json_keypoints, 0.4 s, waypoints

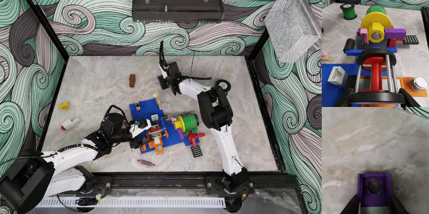R 562 -24 19, 63 31 -71, 45 -89 1, 43. L 205 44 109, 27 -85 -46, -96 -29 -2, 64. Camera -90 0 890, 48 -1 -88, 0 -100 1
{"right": {"points": [485.7, -61.9, 104.3, 547.4, 3.8, 19.1, 575.9, -52.5, 19.7]}, "left": {"points": [172.9, 146.0, 164.5, 164.8, 32.3, 108.3, 244.8, 56.4, 110.1]}}

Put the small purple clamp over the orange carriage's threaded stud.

{"right": {"points": [483.6, -61.2, 101.9, 554.9, -13.4, 17.4, 564.1, -31.2, 17.5]}, "left": {"points": [171.4, 146.0, 163.0, 181.2, 38.0, 106.1, 227.4, 52.7, 107.0]}}
